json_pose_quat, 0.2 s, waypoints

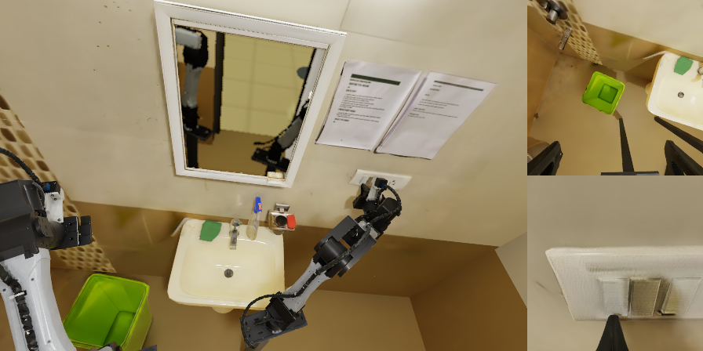R 307 -668 417, 94 -33 -11, -33 -94 -2, 0. L 275 269 519, 50 0 -86, -3 -100 -2, 93. Camera -146 18 1177, 57 -32 -75, -31 -94 16
{"right": {"position": [0.307, -0.668, 0.417], "rotation": [0.107, 0.732, -0.131, 0.659], "gripper": 0.000}, "left": {"position": [0.275, 0.269, 0.519], "rotation": [0.007, -0.965, 0.017, -0.260], "gripper": 0.093}}

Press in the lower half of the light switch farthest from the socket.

{"right": {"position": [0.300, -0.668, 0.413], "rotation": [0.111, 0.729, -0.132, 0.662]}}
